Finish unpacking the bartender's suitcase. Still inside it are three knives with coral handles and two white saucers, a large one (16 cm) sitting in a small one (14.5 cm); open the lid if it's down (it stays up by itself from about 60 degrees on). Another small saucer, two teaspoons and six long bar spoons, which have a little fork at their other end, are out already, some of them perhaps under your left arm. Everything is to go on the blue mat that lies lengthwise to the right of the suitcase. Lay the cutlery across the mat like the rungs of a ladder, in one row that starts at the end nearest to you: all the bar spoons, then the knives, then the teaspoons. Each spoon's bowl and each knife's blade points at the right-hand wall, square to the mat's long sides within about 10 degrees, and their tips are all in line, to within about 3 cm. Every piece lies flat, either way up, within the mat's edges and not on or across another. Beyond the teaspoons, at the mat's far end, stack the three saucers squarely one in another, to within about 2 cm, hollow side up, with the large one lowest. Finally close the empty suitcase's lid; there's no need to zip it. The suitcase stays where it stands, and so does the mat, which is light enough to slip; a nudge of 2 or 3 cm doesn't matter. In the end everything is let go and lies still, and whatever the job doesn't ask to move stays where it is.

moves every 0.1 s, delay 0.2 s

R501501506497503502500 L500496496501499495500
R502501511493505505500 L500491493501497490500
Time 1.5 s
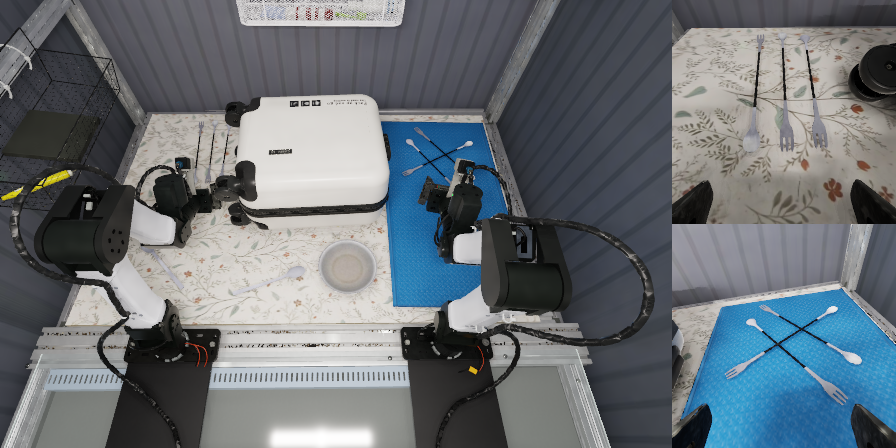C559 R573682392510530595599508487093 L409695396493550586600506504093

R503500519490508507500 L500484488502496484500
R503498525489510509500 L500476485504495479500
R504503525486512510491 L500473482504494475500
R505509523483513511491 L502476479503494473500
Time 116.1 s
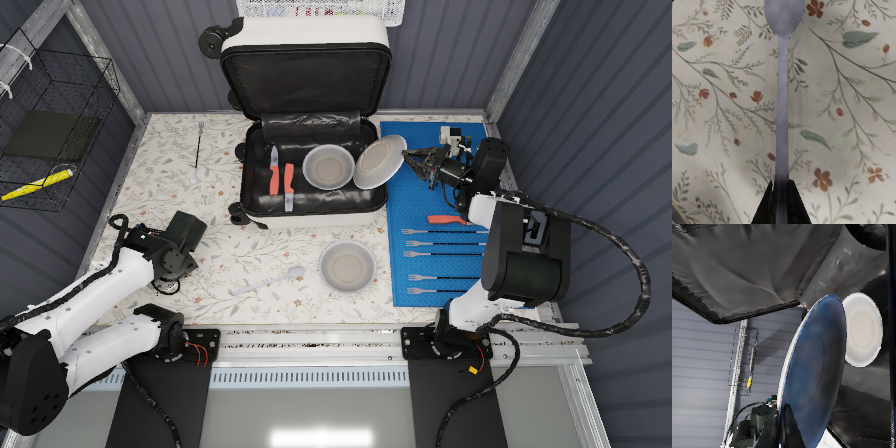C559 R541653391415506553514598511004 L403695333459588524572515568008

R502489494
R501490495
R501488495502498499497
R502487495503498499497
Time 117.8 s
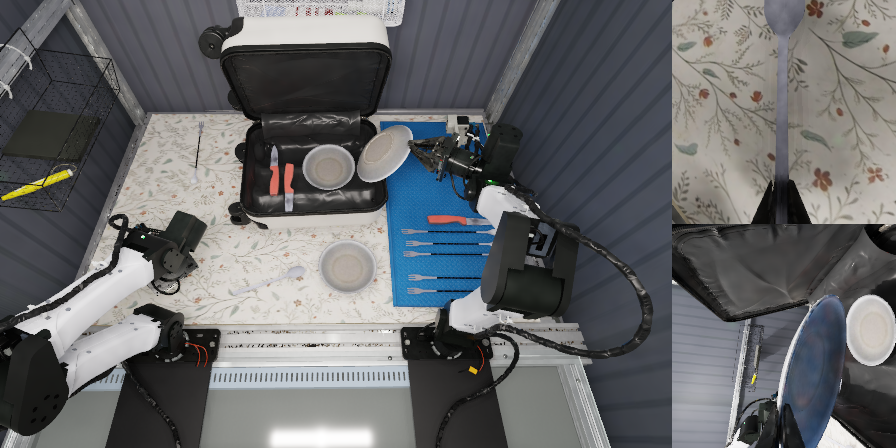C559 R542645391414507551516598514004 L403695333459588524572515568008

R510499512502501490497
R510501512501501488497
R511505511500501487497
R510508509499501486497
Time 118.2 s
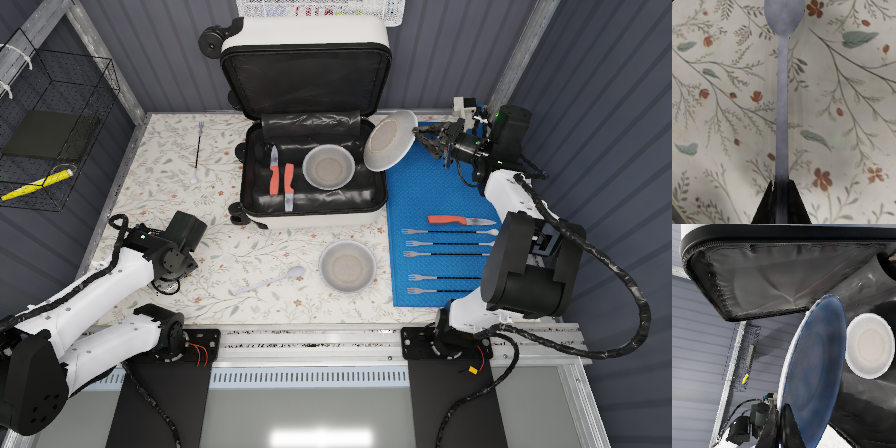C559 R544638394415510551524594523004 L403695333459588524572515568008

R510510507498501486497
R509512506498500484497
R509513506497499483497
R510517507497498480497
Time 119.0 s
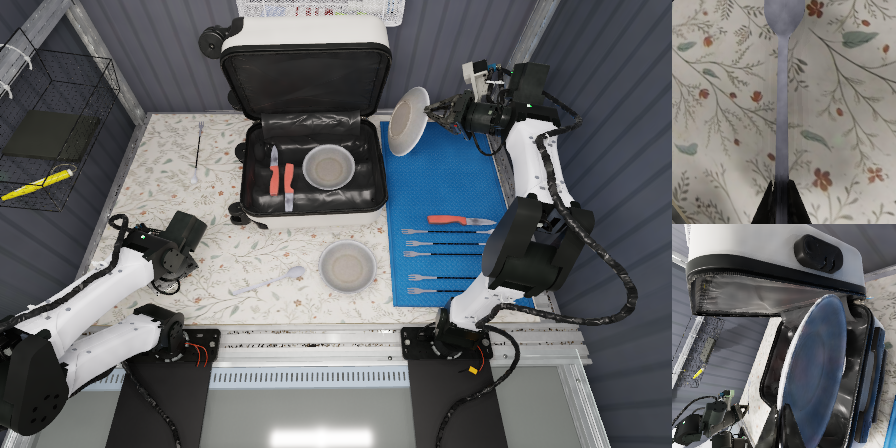C559 R550631400421532553554577534004 L403695333459588524572515568008

R510540504495493475497
R508542503496492475497
R506541504497490475497
R505541505499489475497
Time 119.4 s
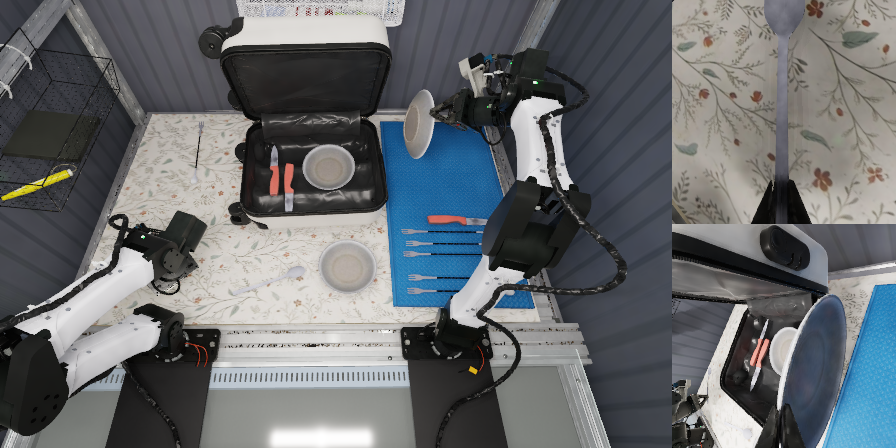C559 R555637404430550551570561537004 L403695333459588524572515568008

R505541506500489476497
R506541506502490476497
R506540508503490476497
R507539510505490476497
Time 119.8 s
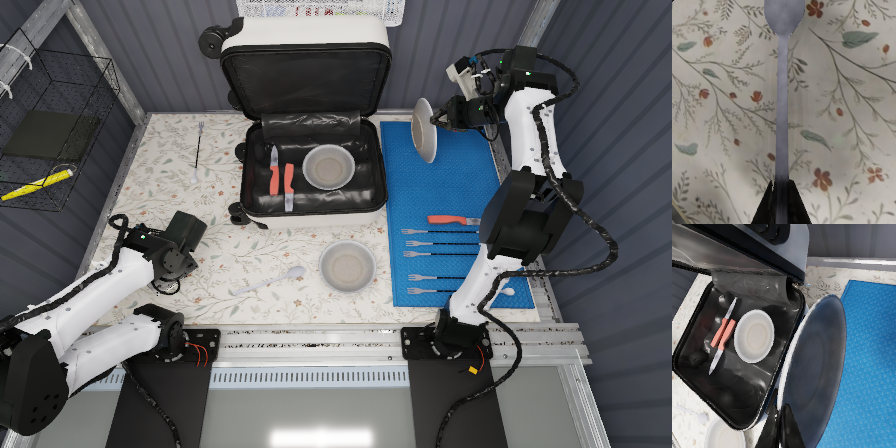C559 R557645407440565547579541546004 L403695333459588524572515568008

R507541513506490476497
R508543515507490477497
R508545516507490477497
R509543518508490477497
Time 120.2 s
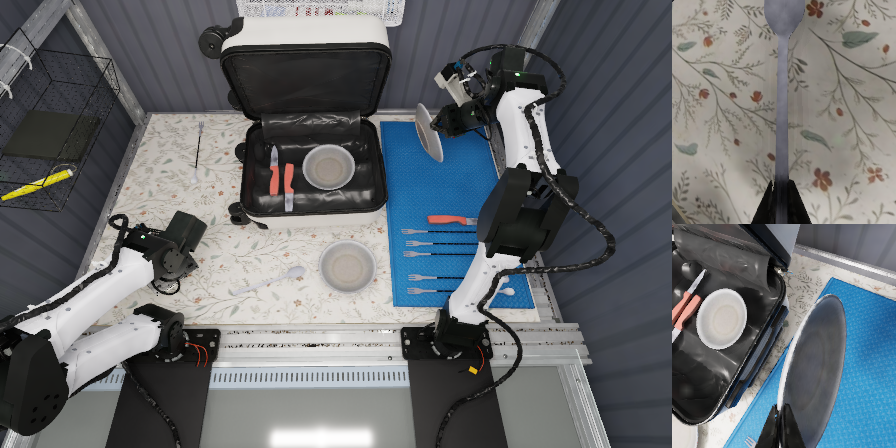C559 R558651409451573547581518556004 L403695333459588524572515568008

R509542519509490477497
R509540520511489477497
R509539520511489477497
R509537520512489478497
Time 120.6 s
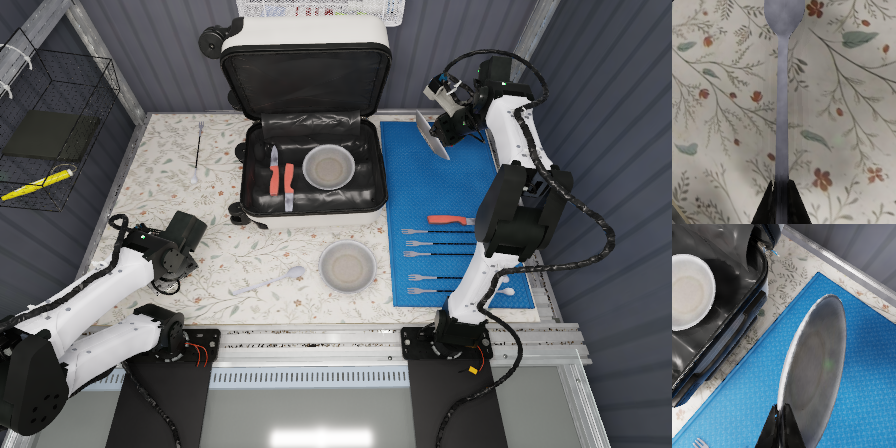C559 R561660412462578550576496565004 L403695333459588524572515568008

R509535521513489478497
R509535522513489478497
R509533523514489477497
R509532524514489477497
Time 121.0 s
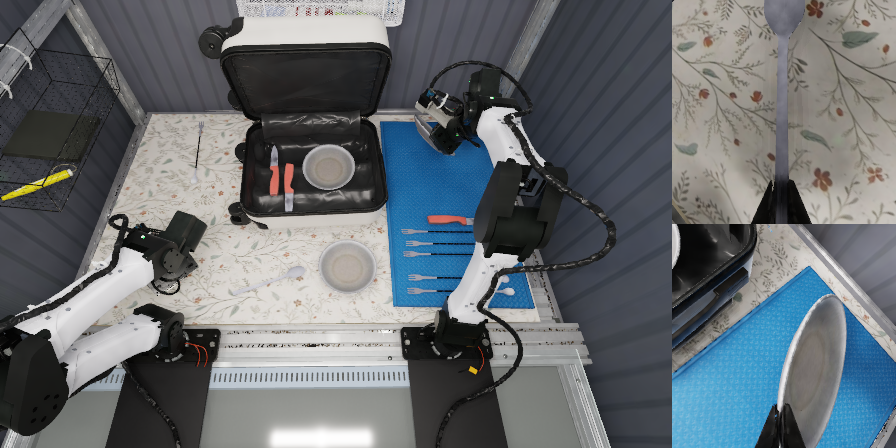C559 R563668416471578555565474571004 L403695333459588524572515568008

R509533524515489478497
R509533525515489478497
R509532525515489478497
R508528524515489478497
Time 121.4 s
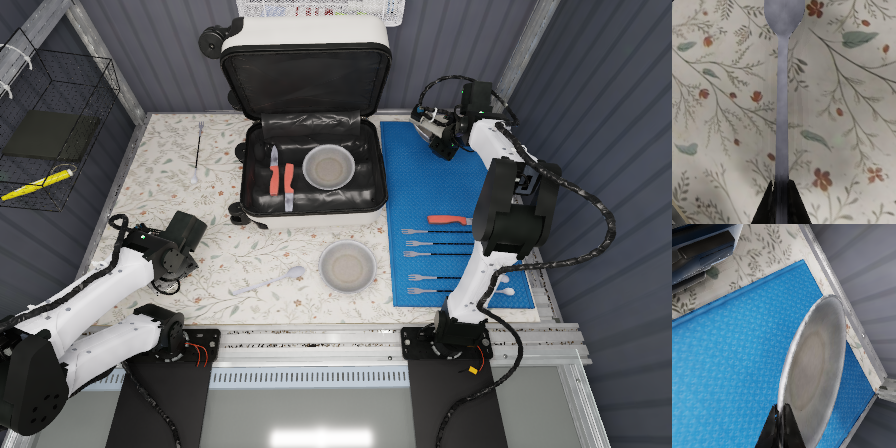C559 R566676420479576562549453574004 L403695333459588524572515568008

R507524522514490480497
R505520519512492483497
R504517517511494485497
R503516514509495487497
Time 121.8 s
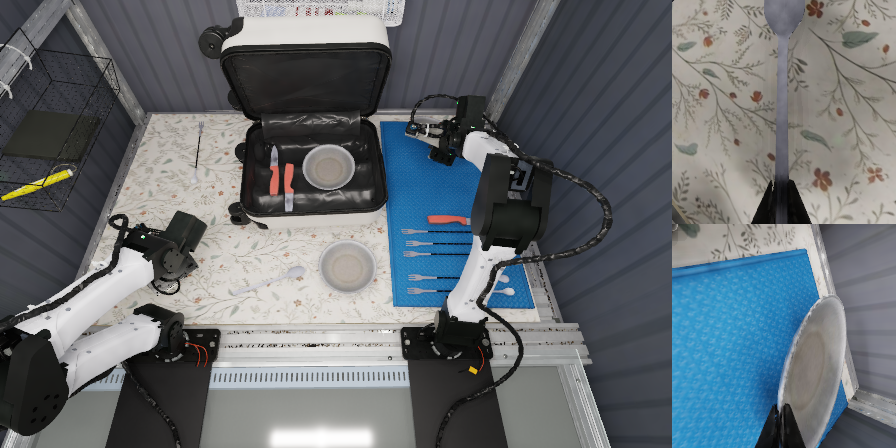C559 R568683425485571568530437572004 L403695333459588524572515568008

R503516511508496489497
R502517509507497490497
R502518508507497490497
R503518508506498490497
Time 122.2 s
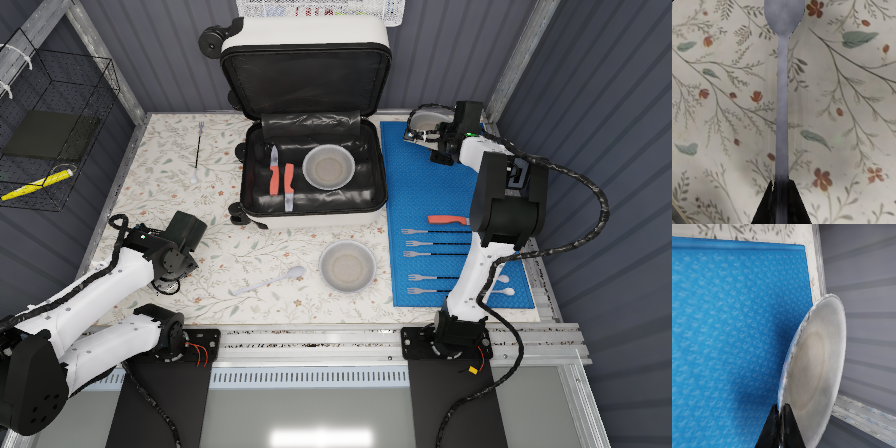C559 R570685428487567573518429568004 L403695333459588524572515568008

R502516507505499492497
R501513506504500494497
R500511504503501496497
R499511503502501497497
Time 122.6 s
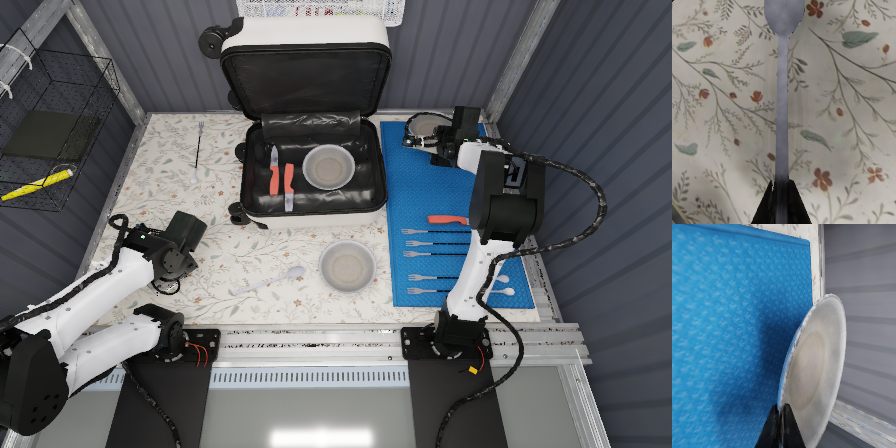C559 R571688430489565575510425566004 L403695333459588524572515568008

R499512501
R499513501
R499511500
R500506501
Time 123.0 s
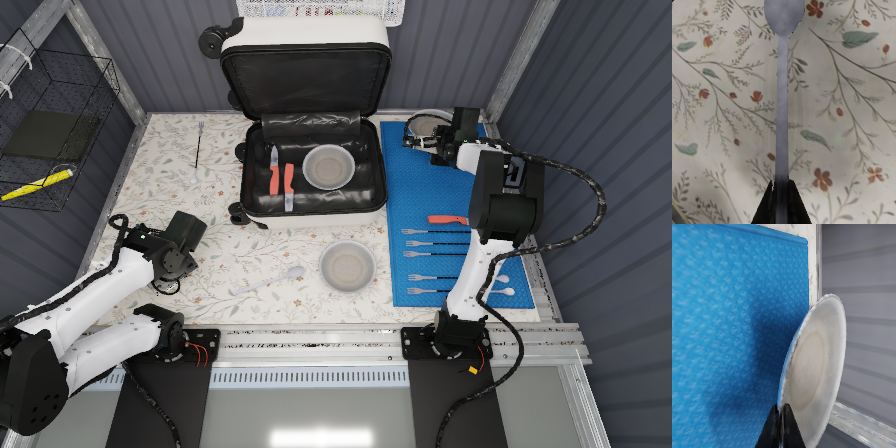C559 R571688430490564577507424564004 L403695333459588524572515568008

R501499502
R501496502
R500497501
hold
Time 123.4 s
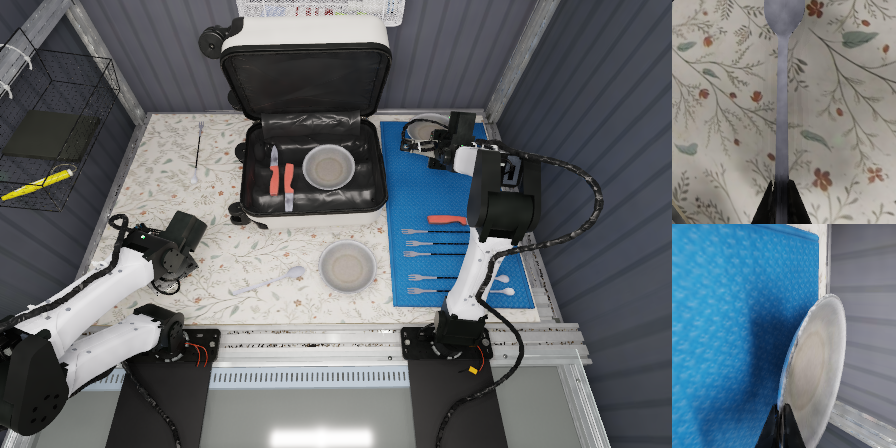C559 R570691430492564577507424564004 L403695333459588524572515568008

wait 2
R500505500
R500510500
R499515500
R500519499
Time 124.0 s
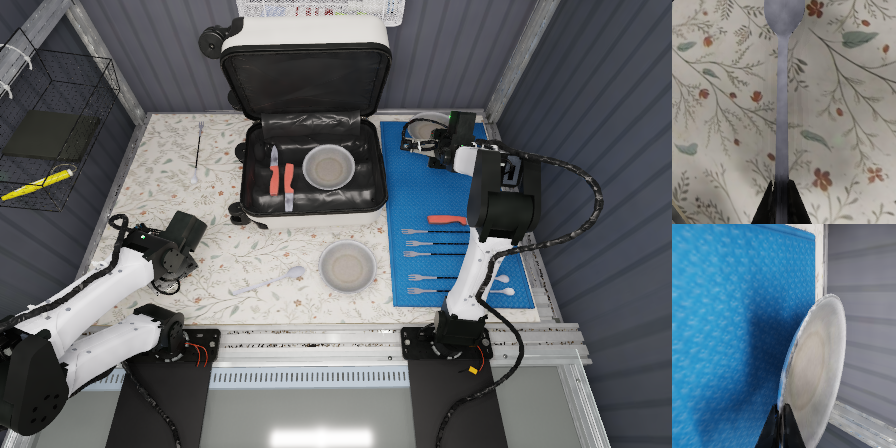C559 R571691431492563577507423564004 L403695333459588524572515568008

R500518499
R500511500
R500508501
R500507502
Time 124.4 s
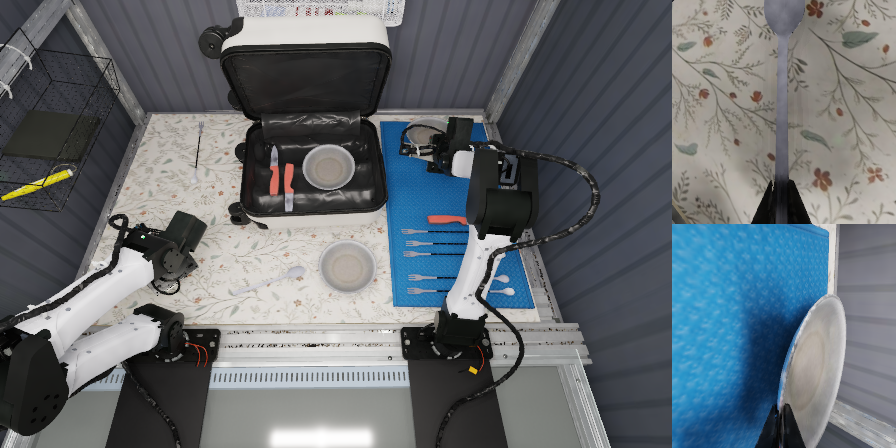C559 R571696430492564576507424564004 L403695333459588524572515568008

R500510501
R500512500
R500511499
R500508499
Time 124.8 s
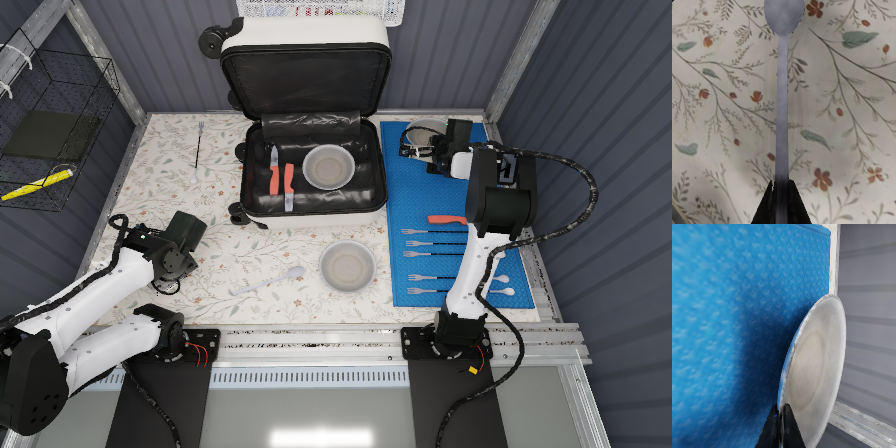C559 R571697431492563577507423564004 L403695333459588524572515568008

R500505500
R500504500
R500504500
R500504499
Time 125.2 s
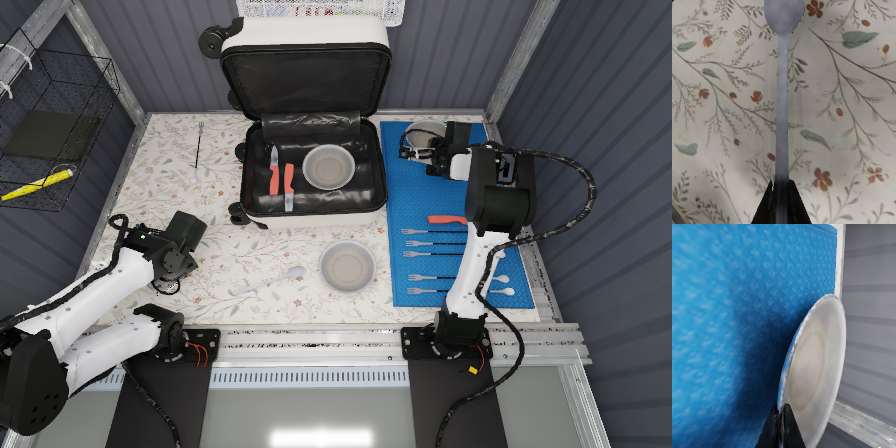C559 R571698431492563577507423564004 L403695333459588524572515568008

R500505499
R500504499
R500503499
hold
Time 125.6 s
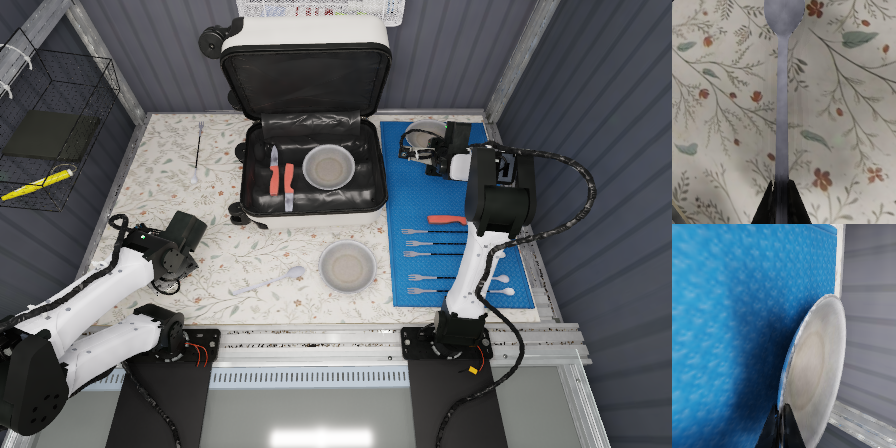C559 R571699431492563577507423564004 L403695333459588524572515568008

hold
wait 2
R500500500500500501516
R500500500500500501516
R500500500500500501512
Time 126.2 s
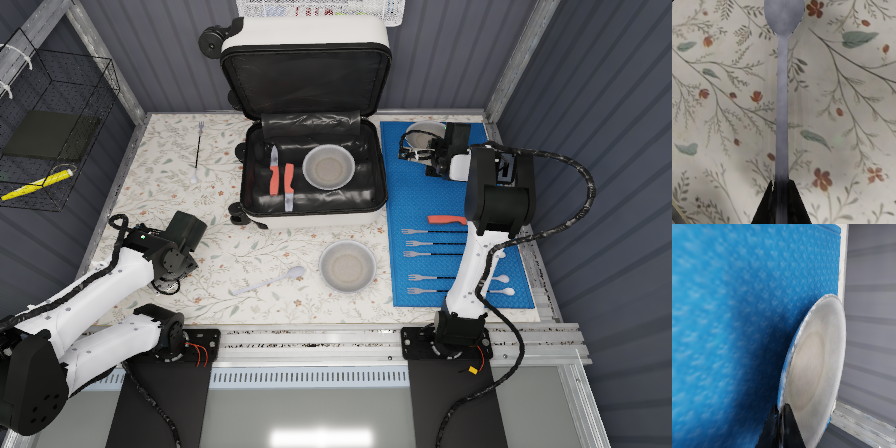C559 R571699431492563577507423564005 L403695333459588524572515568008

R499503498
R499504497
R499503497
R500501492
R501498486
R502493478
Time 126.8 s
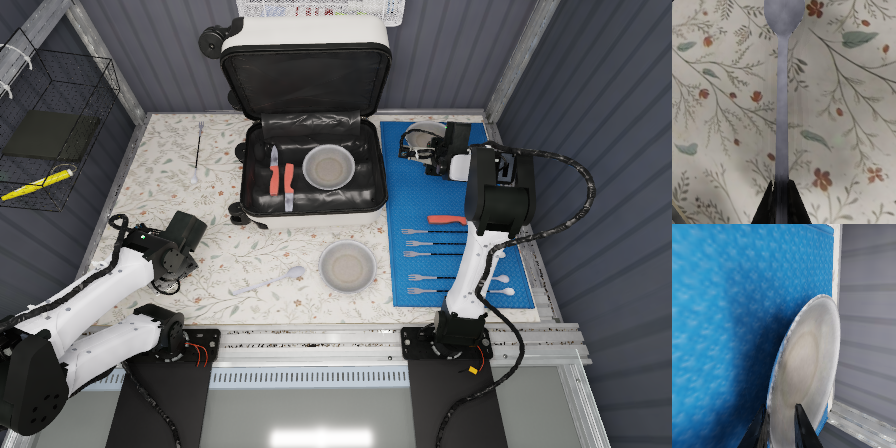C559 R570699431492562578508422563019 L403695333459588524572515568008

R503482474
R496466476502502500500
R490458479503505501500
R479456481501509503500
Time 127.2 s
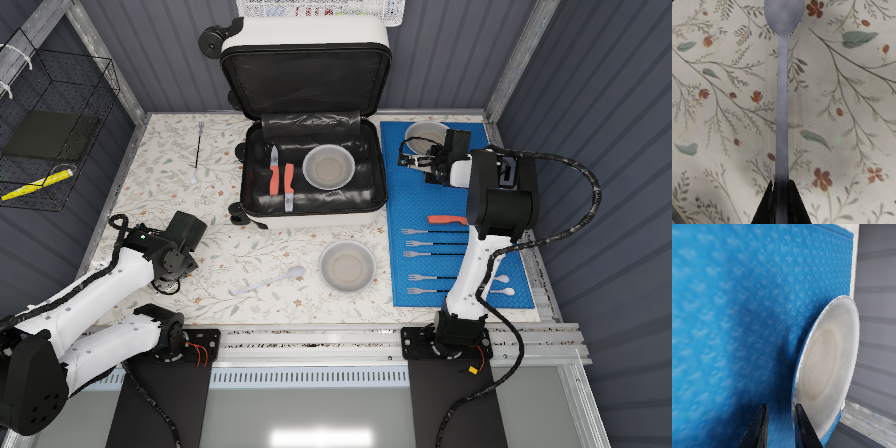C559 R570700424491564576508425565019 L403695333459588524572515568008

R469460479499511503500
R461464478497514504500
R461468477495516503500
R467474479495517503500
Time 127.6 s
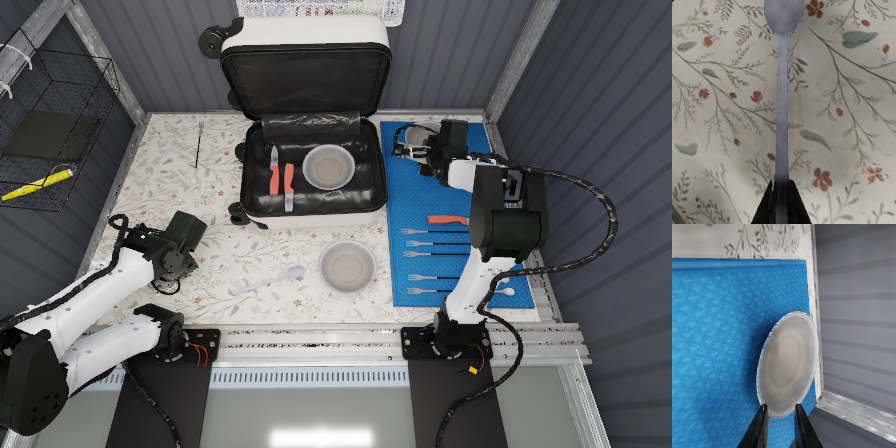C559 R561684421492559580513421559019 L403695333459588524572515568008

R473475483496518501500
R480474487498517501500
R479474488499517500500
R477474487499516500500
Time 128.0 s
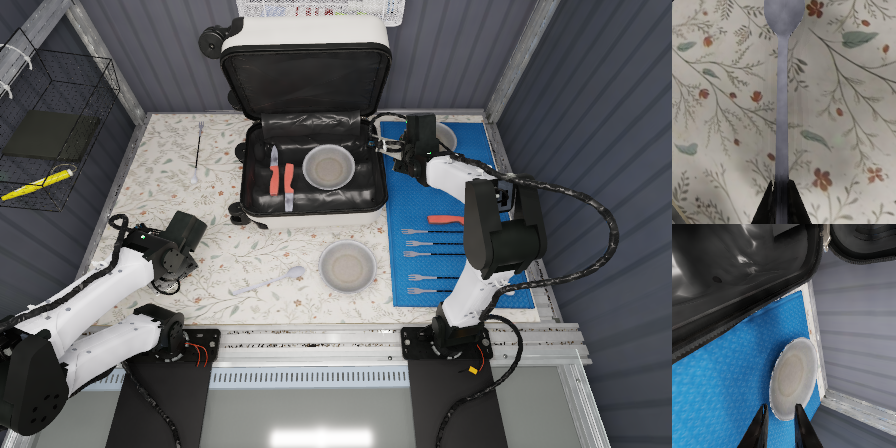C559 R545677416497561579522423560019 L403695333459588524572515568008

R477476488500515500500
R475482487499516499500
R475490487498517498500
R475496488497516497500
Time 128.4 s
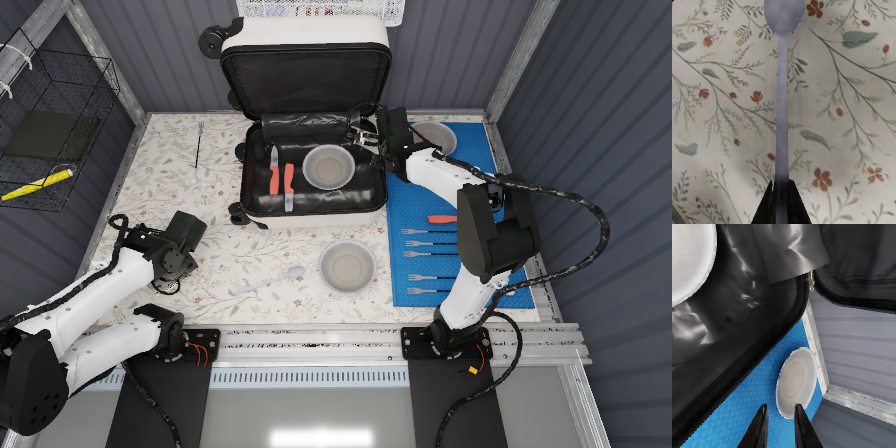C559 R533671413502561579530424558019 L403695333459588524572515568008

R475507487496516496500
R477513486495517496500
R476513486496517495500
R475513486496517495500
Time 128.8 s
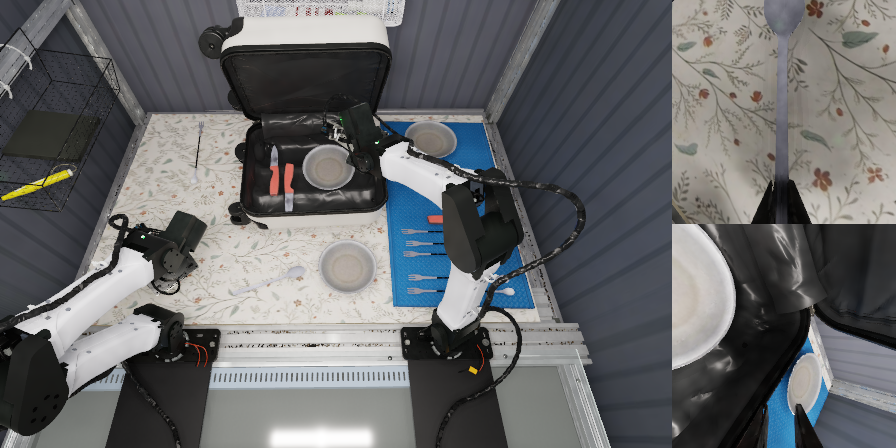C559 R520669411509562578536425555019 L403695333459588524572515568008

R476513485497517494500
R478515484497518494500
R479518482497518493500
R480519481497518492500
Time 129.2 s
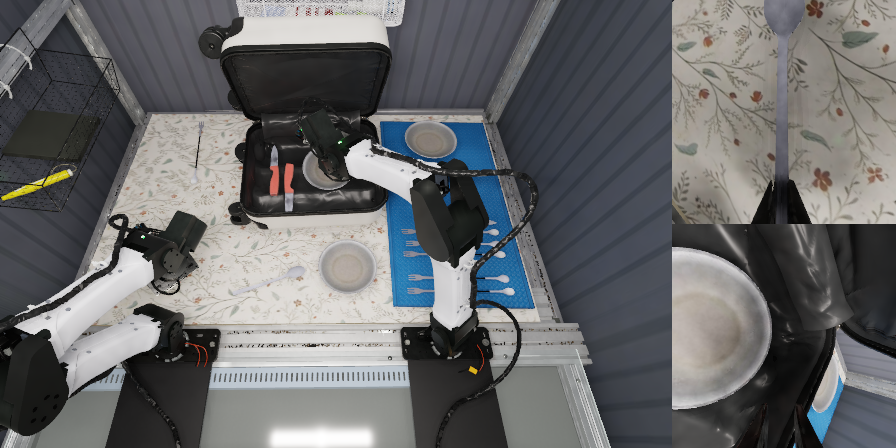C559 R506674408517564575543427553019 L403695333459588524572515568008

R483518481497517491500
R484518480498517491500
R488518479498516490500
R492516479499515490500
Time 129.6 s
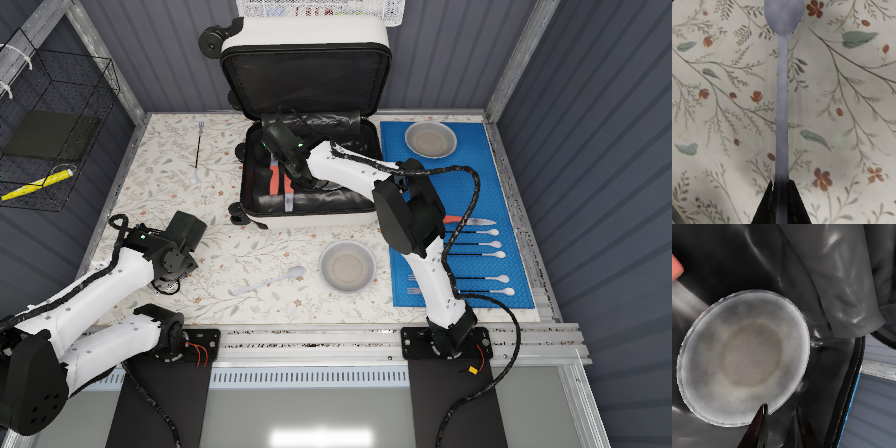C559 R492680405525567570550429549019 L403695333459588524572515568008

R504510483499511489500
R509507485499509489500
R510504487500508489500
R505504490501507490500
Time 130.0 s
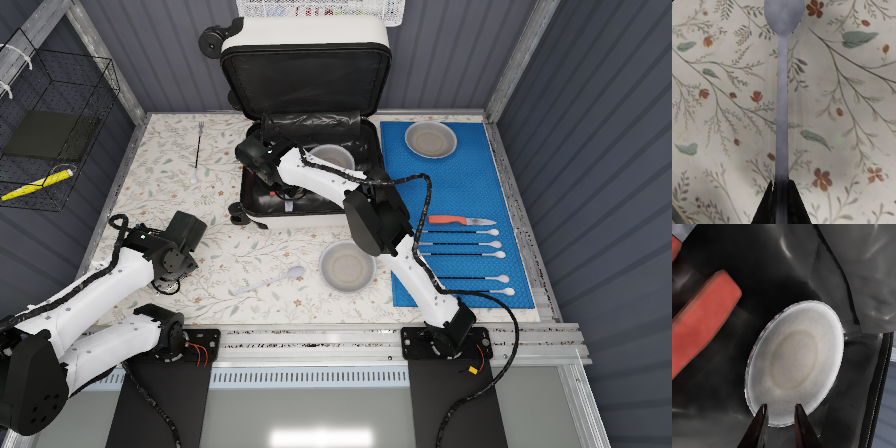C559 R484687401532568566555430545019 L403695333459588524572515568008

R504506488501505489500
R506506488500504488500
R509502490500503488500
R511500494500502489500
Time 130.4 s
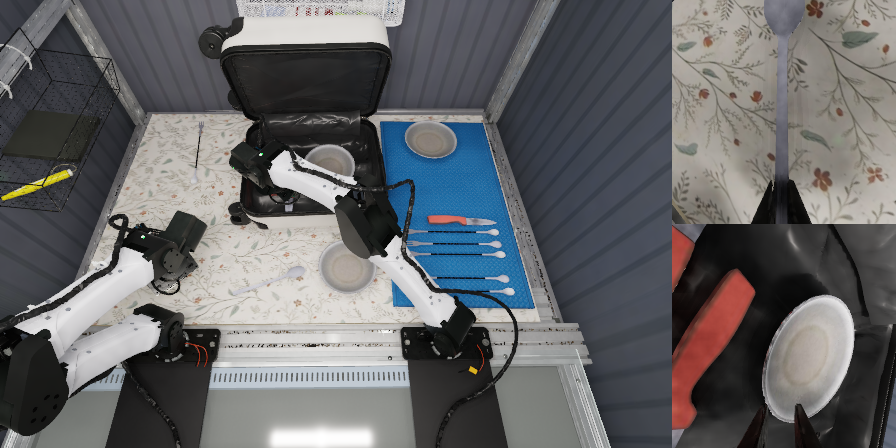C559 R481689400536568564558430541019 L403695333459588524572515568008

R512501495500502489500
R510503496501501489500
R509505496501501489500
R510503495500500489500
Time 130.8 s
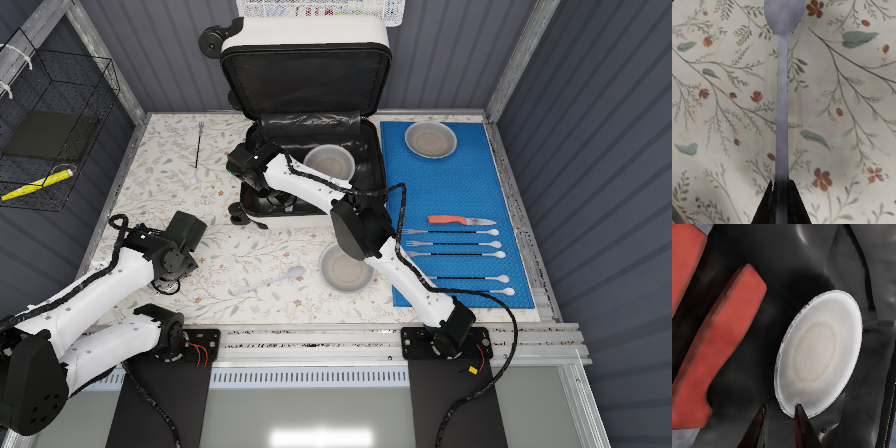C559 R480691399538568563559430540019 L403695333459588524572515568008

R510499495501500489500
R510496496501500489500
R511495496501499489500
R511496496501499489500
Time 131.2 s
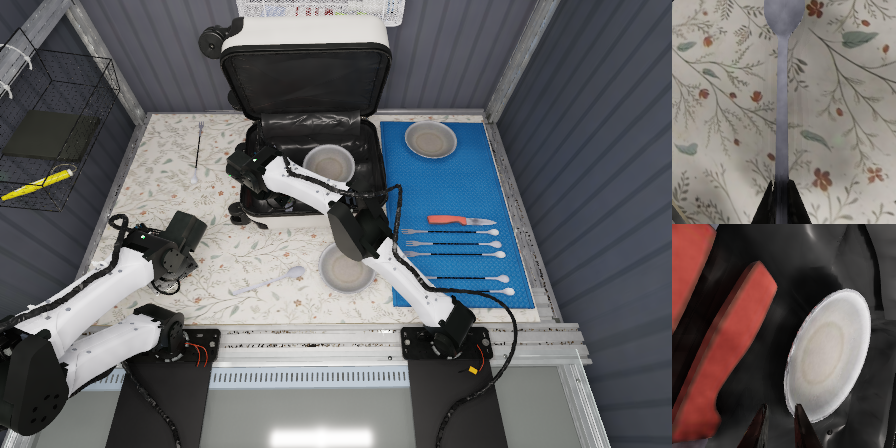C559 R480693399538568562559430540019 L403695333459588524572515568008

R512497496500499489500
R512498496500499490500
R510499496499500491500
R508500497499500494500
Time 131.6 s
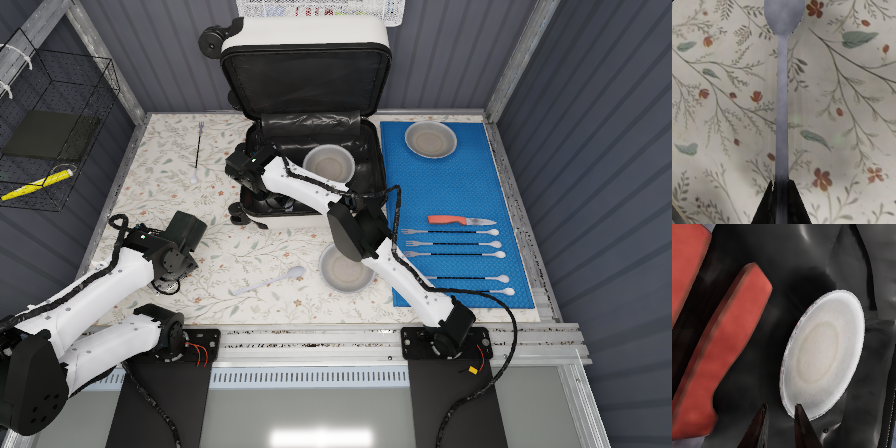C559 R480692399540566563557428539019 L403695333459588524572515568008

R504500498499500496500
hold
hold
R498499501
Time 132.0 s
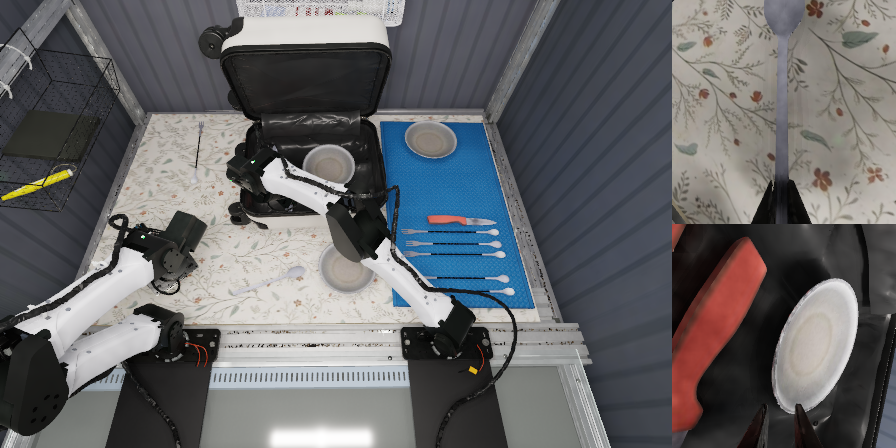C559 R483692398545564563552424540019 L403695333459588524572515568008

R498499501
R498500501
hold
hold
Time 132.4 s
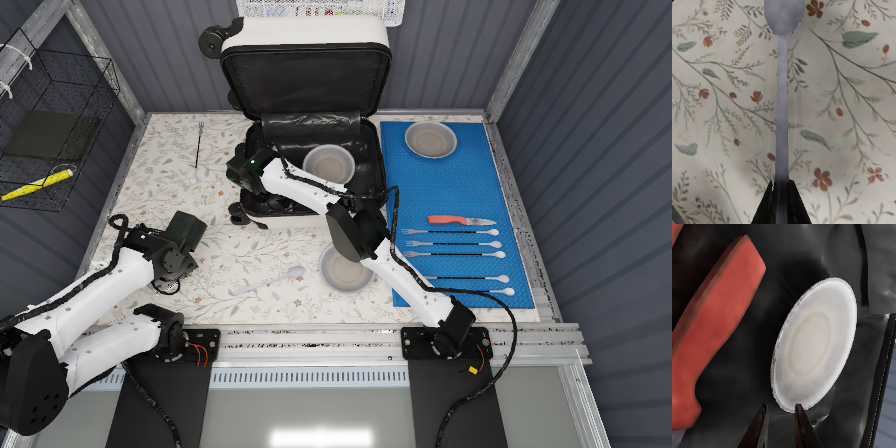C559 R483692398545564563552424540019 L403695333459588524572515568008

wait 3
R499504503500500501508
R498507505500500501508
R498507505500500501505
R499505505
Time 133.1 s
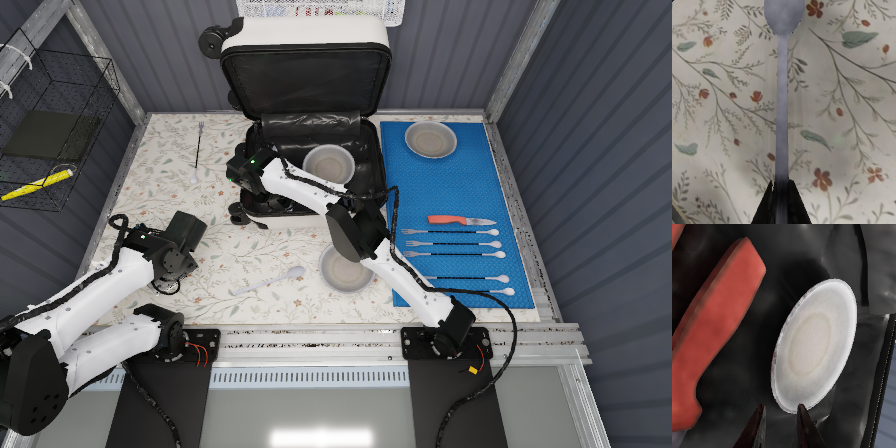C559 R483692398545564563552424540024 L403695333459588524572515568008

R501504506
R503503507
R503504508
R504506507
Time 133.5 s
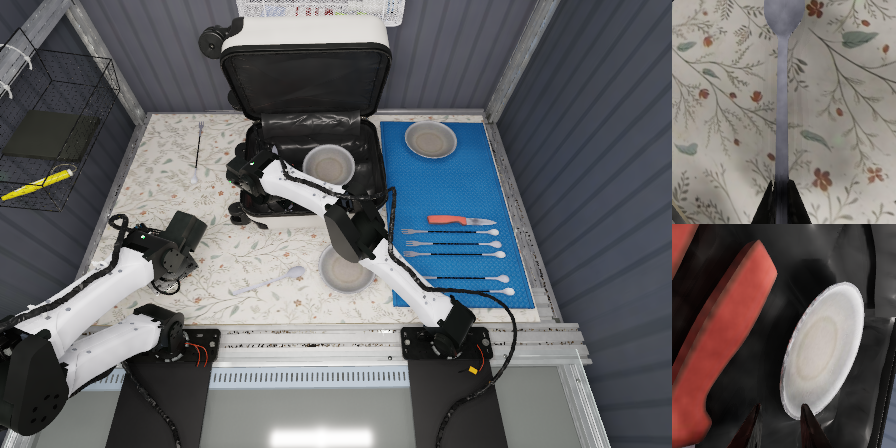C559 R482694398544564563552424540027 L403695333459588524572515568008

R507507508
R509508508
R509507509
R509506508
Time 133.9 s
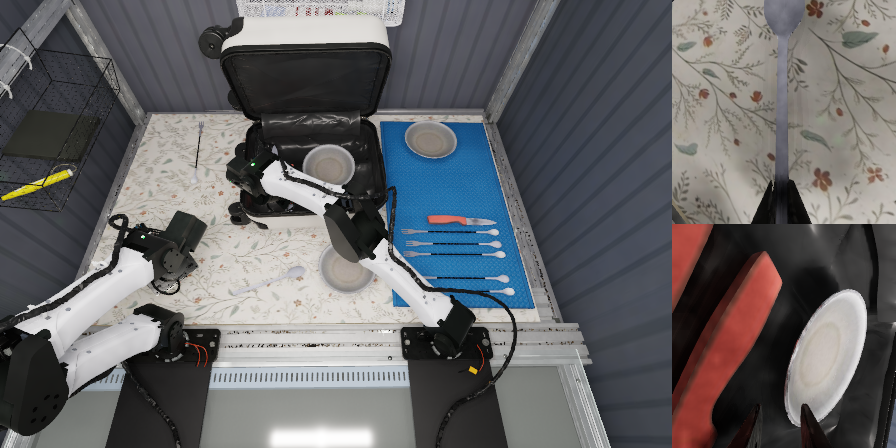C559 R481695399543563564552424540027 L403695333459588524572515568008

R508505508
R508504507
R507504505
R507503503
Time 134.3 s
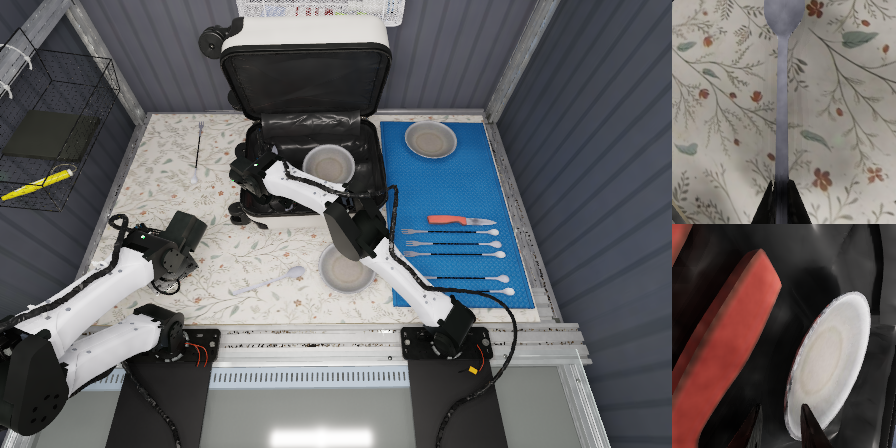C559 R482697401544562565551423539027 L403695333459588524572515568008

R506503502497501502500
R506503501497501502500
R506503500497501502473
R505502500497501502473
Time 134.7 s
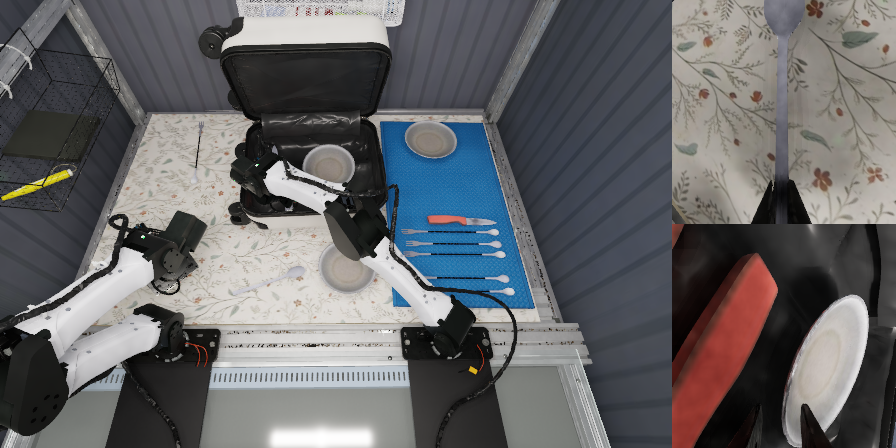C559 R483697402544561566550423538027 L403695333459588524572515568008

R503498500498500502490
R500498499498500503500
R499499498
hold
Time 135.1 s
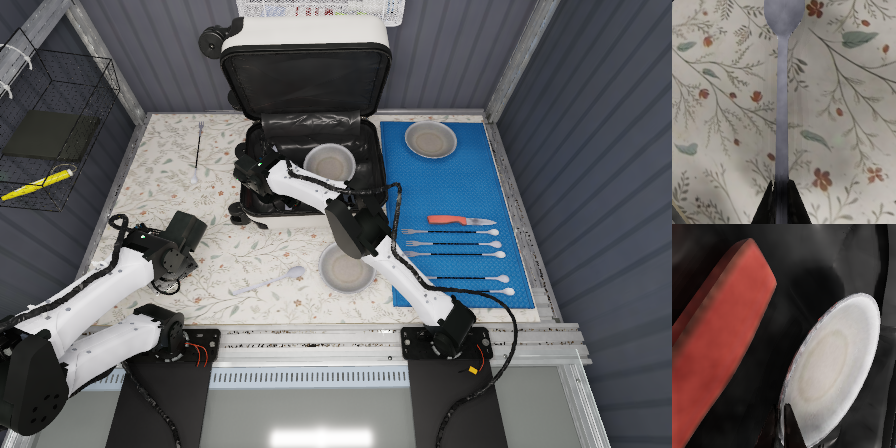C559 R484698403544562564550423540005 L403695333459588524572515568008

R500497498
R501494498
R504487498
R506480497
